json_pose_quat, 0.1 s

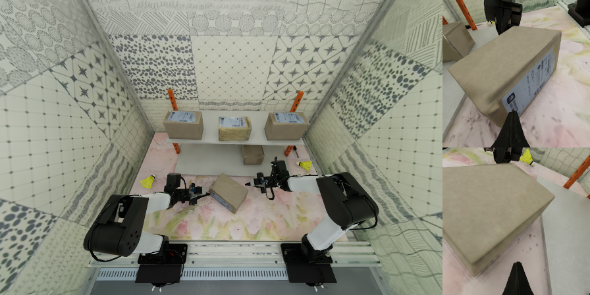R 292 -84 69, 7 91 -41, 93 8 35, 0. L 236 125 75, 15 -92 -35, -98 -8 -19, 0. Camera -36 57 783, 63 0 -77, 0 -100 0
{"right": {"position": [0.292, -0.084, 0.069], "rotation": [0.283, -0.495, -0.680, -0.462], "gripper": 0.000}, "left": {"position": [0.236, 0.125, 0.075], "rotation": [0.322, 0.567, -0.596, 0.469], "gripper": 0.000}}

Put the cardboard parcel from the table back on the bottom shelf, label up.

{"right": {"position": [0.255, -0.113, 0.075], "rotation": [0.247, -0.426, -0.715, -0.496]}, "left": {"position": [0.248, 0.151, 0.079], "rotation": [0.276, 0.487, -0.651, 0.513]}}
